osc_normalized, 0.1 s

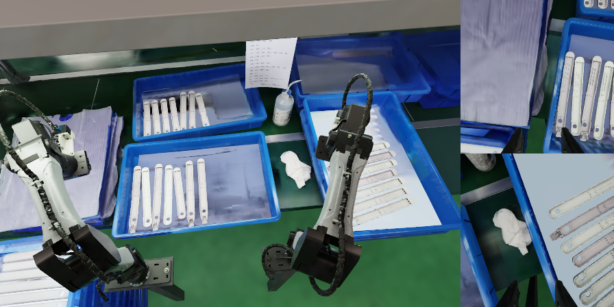R 246 -369 254, 47 -19 -86, -37 -93 1, 35. L 264 373 261, 42 6 -91, 17 -98 1, 36. Camera -170 -40 939, 54 -4 -84, -10 -100 -2

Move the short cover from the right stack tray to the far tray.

[-0.016, -0.053, -0.048, -0.016, -0.027, -0.106, 0.27, -0.008, 0.063, -0.056, -0.003, -0.001, 0.036, 0.25]
